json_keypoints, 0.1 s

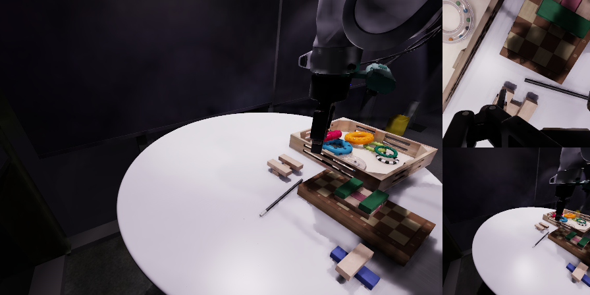R 552 151 129, -3 0 -100, -53 85 2, 88. Camera 257 557 387, 78 -38 -49, -46 -89 -4
{"arm": {"points": [556.1, 151.3, 248.7, 580.4, 105.5, 127.8, 523.6, 197.1, 129.7]}}

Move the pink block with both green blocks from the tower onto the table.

{"arm": {"points": [504.9, 141.2, 249.6, 538.8, 99.7, 129.4, 469.9, 182.6, 129.7]}}
